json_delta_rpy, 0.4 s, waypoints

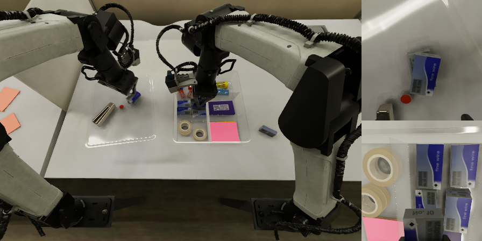R 334 -54 91, -19 10 -98, 98 2 -19, 28. L 374 200 94, 9 -5 -99, -44 -90 1, 62. Camera 51 1 548, 42 1 -91, 1 -100 -1

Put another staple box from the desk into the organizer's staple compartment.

{"right": {"position": {"x": -3.2, "y": -5.1, "z": -27.2}, "rotation": {"roll": 0.3, "pitch": -0.5, "yaw": -0.1}, "grip": 0.15}, "left": {"position": {"x": 16.1, "y": -8.4, "z": -41.8}, "rotation": {"roll": 0.0, "pitch": -0.2, "yaw": 0.5}}}
